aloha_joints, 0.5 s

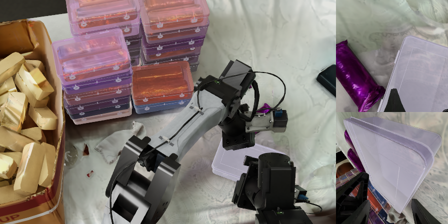R joints -10 47 9 -4 -5 107, 249 -227 57, 74 -4 -67, -60 40 -69, 61. L joints -48 145 129 -57 25 53, 320 -262 55, -14 -49 -86, -97 26 1, 0. Camera -95 32 929, 52 -12 -84, -22 -98 0
[-0.834, 2.528, 2.252, -0.988, 0.442, 0.928, 0.00, -0.171, 0.827, 0.163, -0.073, -0.088, 1.871, 0.66]

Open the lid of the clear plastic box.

[-0.744, 2.511, 2.411, -1.226, 0.460, 1.037, 0.00, -0.179, 0.824, 0.211, -0.101, -0.099, 1.865, 0.65]
